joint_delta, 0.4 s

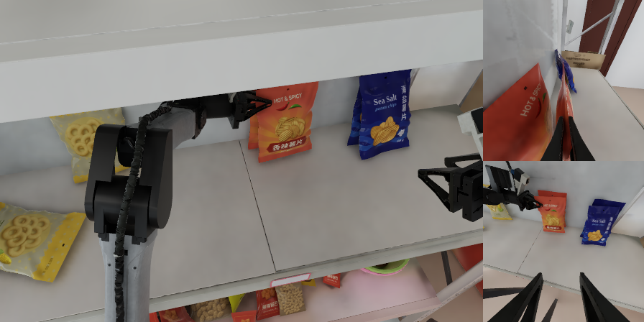R joints -41 50 60 -61 -49 -43, 232 -262 278, 80 30 -52, 35 -94 0, 53. L joints -12 130 98 10 66 16, 519 -35 190, 18 -97 -15, -98 -20 7, 9. Camera -63 69 682, 64 -5 -76, -8 -100 0

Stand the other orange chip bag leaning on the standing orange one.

R500500500500500500501 L510526514516492480498
